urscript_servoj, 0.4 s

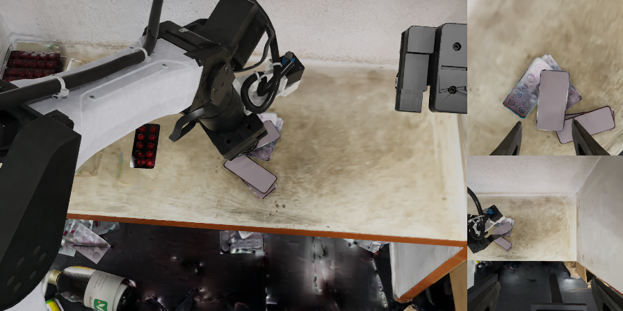R joints 16 77 98 -84 7 14, 273 -170 305, 48 2 -88, 1 -100 -1, 92. L joints -27 108 72 -39 8 25, 349 28 42, 19 -24 -95, -80 -60 -1, 50. Camera 1 3 700, 43 4 -90, 8 -100 -1
servoj([0.2812, 1.3467, 1.7188, -1.4672, 0.1236, 0.2470]) # right
rq_move(0) # right
servoj([-0.4688, 1.8841, 1.2610, -0.6734, 0.1375, 0.4403]) # left
rq_move(116) # left

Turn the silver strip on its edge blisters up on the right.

servoj([-0.4752, 1.9093, 1.2637, -0.6324, 0.1802, 0.5336]) # left
rq_move(117) # left
